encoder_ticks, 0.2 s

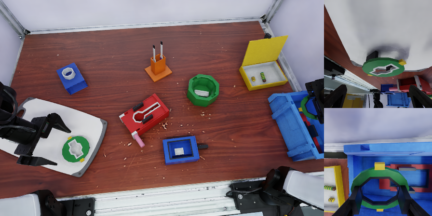R joints -33 74 55 -51 12 55, 221 -483 119, 16 -35 -92, -99 -3 -16, 68. L joints 18 84 52 -75 23 -55, 180 294 78, -15 -44 -88, 97 -26 -3, 95. Camera 10 11 617, 44 -5 -90, -9 -100 0
1669,2893,2670,1466,2180,2676,68,2249,3009,2645,1195,2313,1425,95

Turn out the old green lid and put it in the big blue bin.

1669,2893,2670,1466,2180,2676,58,2246,3005,2645,1199,2348,1408,96
